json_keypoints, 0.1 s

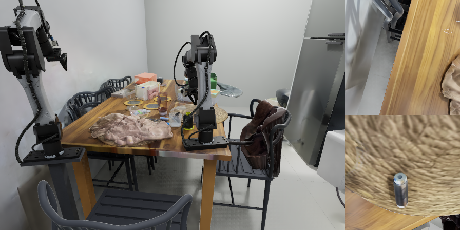R 292 -351 104, -22 -17 -96, 51 -86 4, 36. L 271 347 314, 46 -1 -89, 0 -100 2, 93. Camera -727 -57 451, 92 -14 -37, -15 -99 0
{"right": {"points": [319.0, -330.6, 219.2, 278.2, -327.2, 102.9, 306.6, -375.3, 105.0]}, "left": {"points": [215.0, 348.9, 420.1, 270.5, 290.7, 314.6, 270.6, 403.8, 312.9]}}

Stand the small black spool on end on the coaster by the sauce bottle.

{"right": {"points": [315.0, -337.1, 211.0, 264.0, -336.6, 98.9, 293.6, -383.6, 99.0]}, "left": {"points": [214.9, 348.9, 420.2, 270.4, 290.6, 314.7, 270.5, 403.8, 312.9]}}
